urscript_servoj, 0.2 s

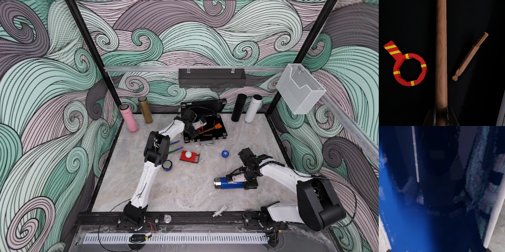R joints 20 78 37 -50 1 -74, 180 -245 33, 1 -1 -100, 100 3 1, 65. L joints -25 146 122 -38 20 32, 518 3 34, 26 -50 -83, -89 -46 0, 12. Camera -131 56 876, 65 0 -76, 0 -100 -1
servoj([0.3506, 1.3655, 0.6496, -0.8673, 0.0189, -1.2835]) # right
rq_move(88) # right
servoj([-0.4402, 2.5448, 2.1344, -0.6668, 0.3485, 0.5632]) # left
rq_move(225) # left

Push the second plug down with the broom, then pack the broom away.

servoj([0.3577, 1.3664, 0.6504, -0.8669, -0.0089, -1.2763]) # right
rq_move(127) # right
servoj([-0.4402, 2.5448, 2.1344, -0.6673, 0.3485, 0.5619]) # left
rq_move(255) # left
